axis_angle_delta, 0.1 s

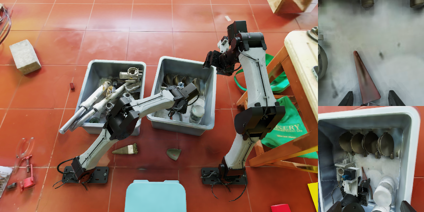R 407 -240 260, 30 29 -91, -14 -93 -34, 71. L 342 -107 20, 34 -7 -94, -22 -98 0, 44. Camera -121 -12 903, 47 0 -88, 1 -100 1

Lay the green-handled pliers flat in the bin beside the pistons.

right position: 0.0 0.0 0.0; rotation: 0.24 0.97 -0.09 0.1; gripper: 7.2
left position: -0.1 0.3 4.0; rotation: -0.55 0.83 0.00 0.4; gripper: 4.8
